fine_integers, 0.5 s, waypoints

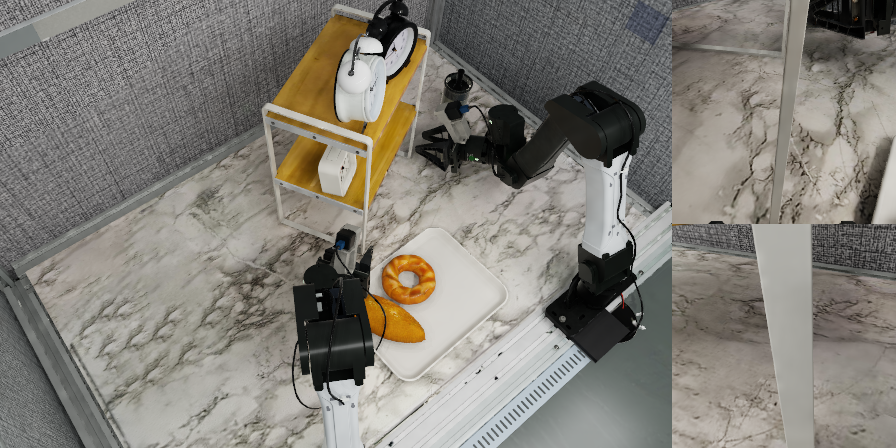R 457 -272 69, 84 48 -25, 48 -88 -7, 43. L 338 7 68, 46 -86 -20, -87 -49 9, 44. Camera -88 391 1062, 42 -33 -85, -61 -79 0
45735,-27241,6924,-21791,-4922,-16576,4350,33805,749,6789,17682,-9507,13638,4392

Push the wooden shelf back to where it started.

48258,-26395,8697,-21201,-5239,-17996,4411,35270,-1678,8500,16523,-9869,15053,4414
